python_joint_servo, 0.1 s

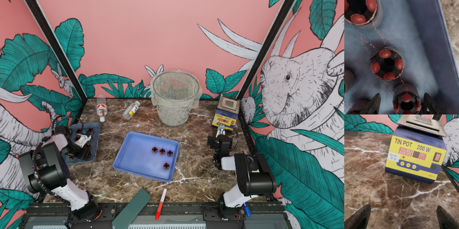R joints 2 90 22 42 16 -2, 381 -345 74, 86 -26 -43, -21 -96 15, 91. L joints 25 97 55 -40 9 43, 284 435 27, 20 -7 -98, -26 -97 2, 55. Camera -125 -23 900, 63 -4 -77, -1 -100 4
right.servo_j([0.035, 1.577, 0.387, 0.726, 0.274, -0.030])
right.gripper.move(0.091)
left.servo_j([0.444, 1.692, 0.968, -0.701, 0.155, 0.756])
left.gripper.move(0.055)

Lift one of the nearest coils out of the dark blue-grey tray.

left.servo_j([0.430, 1.692, 0.939, -0.675, 0.135, 0.734])
left.gripper.move(0.054)
